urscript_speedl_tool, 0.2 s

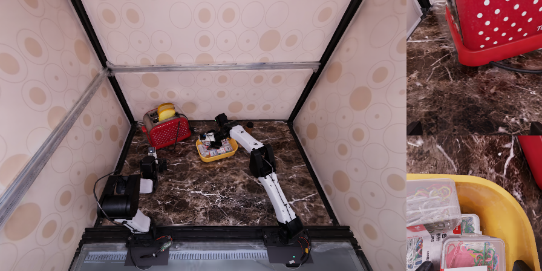R 21 826 640, -61 78 13, -16 -28 94, 63. L -286 818 517, -19 47 86, 98 12 16, 94. Camera 880, -1 76 65, 100 1 0

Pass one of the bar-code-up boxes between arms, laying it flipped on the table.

speedl(in_tool([0.000, 0.000, 0.000, 0.00, 0.00, 0.00]), a=5) # right
rq_move(86) # right
speedl(in_tool([0.000, 0.000, 0.000, 0.00, 0.00, 0.00]), a=5) # left
rq_move(0) # left
